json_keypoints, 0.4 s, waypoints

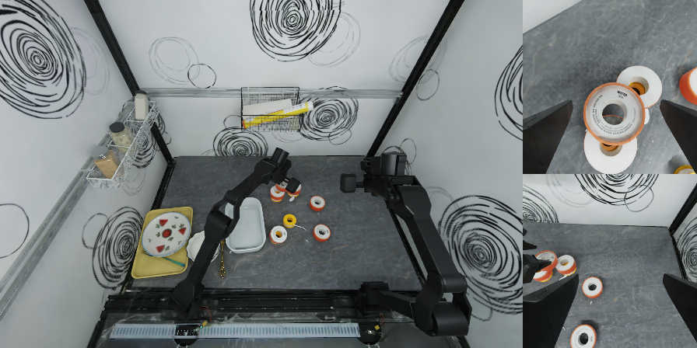R 351 -293 308, 77 4 -64, 5 -100 0, 85. L 501 -54 110, 45 -39 -80, -64 -76 1, 86. Camera -123 58 896, 64 -1 -77, -1 -100 0
{"right": {"points": [258.9, -297.5, 384.1, 348.9, -240.9, 307.7, 353.8, -345.6, 307.8]}, "left": {"points": [446.8, -6.9, 206.5, 466.4, -94.2, 110.6, 534.6, -13.1, 109.3]}}

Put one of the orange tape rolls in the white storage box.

{"right": {"points": [258.8, -297.5, 384.1, 348.9, -240.9, 307.8, 353.8, -345.6, 307.9]}, "left": {"points": [449.2, -6.5, 182.6, 468.9, -93.8, 86.7, 537.1, -12.7, 85.4]}}
